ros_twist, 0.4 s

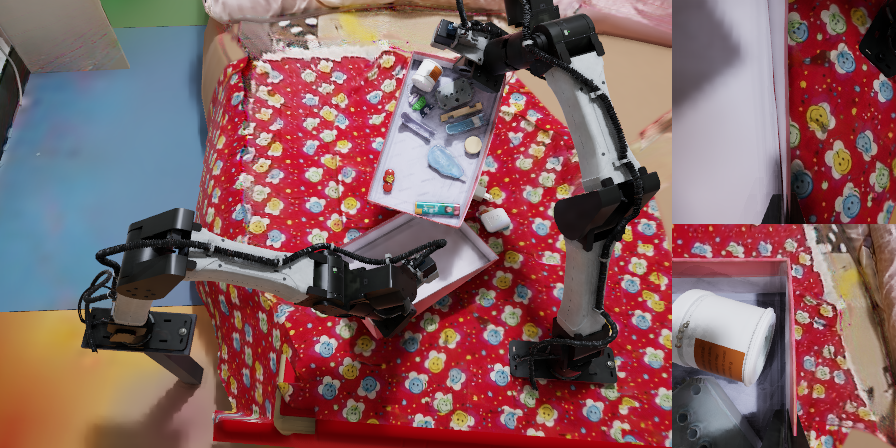R 451 -166 291, 44 49 -76, 90 -23 38, 2. L 50 -103 89, 15 -61 -78, -80 -53 26, 4. Camera -249 13 1023, 45 3 -89, 7 -100 1

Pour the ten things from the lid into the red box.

right_twist: {linear: {x: -0.088, y: 0.121, z: 0.110}, angular: {x: -0.09, y: -0.61, z: 0.48}}
right_gripper: {position: 0.000}
left_twist: {linear: {x: 0.000, y: 0.000, z: 0.000}, angular: {x: 0.00, y: 0.00, z: 0.00}}
left_gripper: {position: 0.000}
